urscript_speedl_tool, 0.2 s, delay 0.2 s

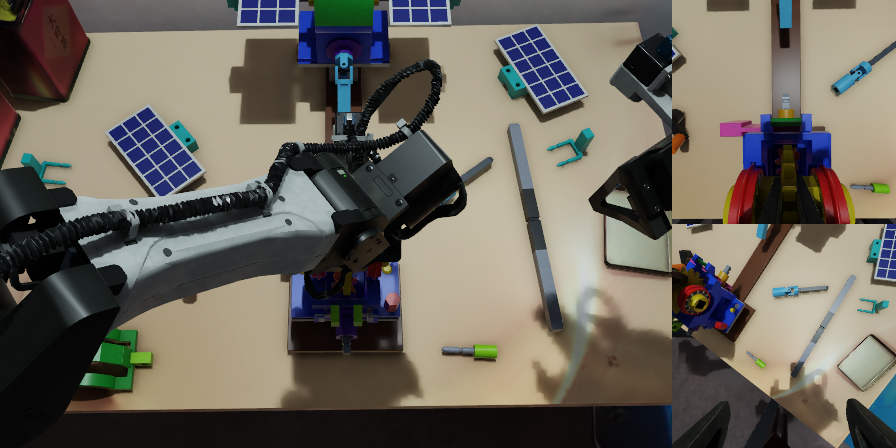R 271 548 291, -38 88 29, 80 16 58, 82. L 6 667 301, -2 89 45, 100 2 1, 10. Camera 856, -1 91 41, 100 1 0

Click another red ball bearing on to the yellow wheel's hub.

speedl(in_tool([0.000, 0.000, 0.000, 0.00, 0.00, 0.00]), a=5) # right
rq_move(33) # right
speedl(in_tool([-0.002, -0.001, 0.002, 0.00, 0.00, 0.00]), a=5) # left
rq_move(255) # left
